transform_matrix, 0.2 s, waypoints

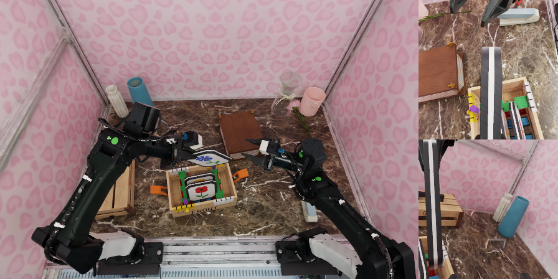R 252 -91 307, 37 93 -1, 87 -34 37, 43. L 214 77 336, 14 -77 -62, -98 -1 -20, 12. Camera -136 20 940, 55 1 -83, -1 -100 -2
right matrix: -0.339 0.865 0.369 0.252 0.141 -0.342 0.929 -0.091 0.930 0.367 -0.006 0.307; gripper: 0.043
left matrix: -0.144 -0.980 0.136 0.214 -0.639 -0.013 -0.769 0.077 0.756 -0.198 -0.624 0.336; gripper: 0.012

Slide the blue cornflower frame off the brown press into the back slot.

right matrix: -0.225 0.877 0.425 0.275 0.316 -0.348 0.883 -0.099 0.922 0.333 -0.199 0.273; gripper: 0.044
left matrix: 0.021 -0.991 0.131 0.234 -0.712 -0.107 -0.694 0.093 0.702 -0.079 -0.708 0.316; gripper: 0.000
